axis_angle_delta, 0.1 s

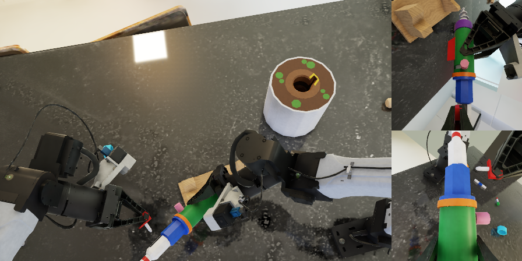R 128 33 157, -15 92 -36, 82 32 47, 40. L 133 137 210, -31 -75 -58, -17 -56 81, 7. Camera 5 8 844, 39 -2 -92, -24 -97 -8

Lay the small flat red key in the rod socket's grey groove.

right position: 0.0 0.0 0.0; rotation: -0.11 0.67 0.73 0.1; gripper: 0.0
left position: -0.4 -0.3 0.9; rotation: -1.00 0.01 -0.01 1.9; gripper: 0.0
